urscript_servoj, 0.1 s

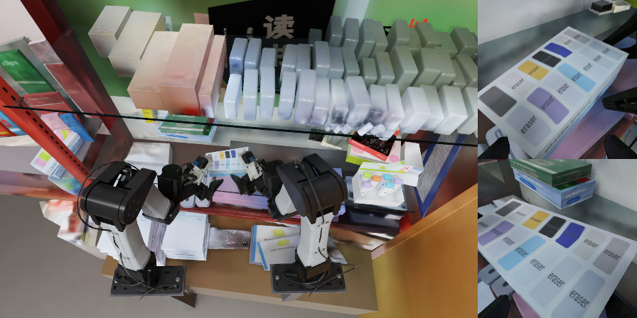R joints 20 108 21 63 -18 -8, 348 -49 42, 71 58 -39, 64 -77 1, 80. L joints -17 105 19 59 26 12, 331 53 43, 64 -66 -40, -71 -70 1, 81. Camera -133 -47 877, 53 1 -85, -2 -100 -2
servoj([0.3451, 1.8831, 0.3685, 1.0947, -0.3103, -0.1471]) # right
rq_move(33) # right
servoj([-0.2924, 1.8390, 0.3389, 1.0377, 0.4596, 0.2081]) # left
rq_move(32) # left

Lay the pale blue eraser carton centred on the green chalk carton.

servoj([0.3770, 1.8498, 0.3798, 1.0895, -0.3971, -0.1513]) # right
rq_move(36) # right
servoj([-0.3204, 1.8148, 0.3770, 1.0092, 0.5674, 0.2348]) # left
rq_move(34) # left
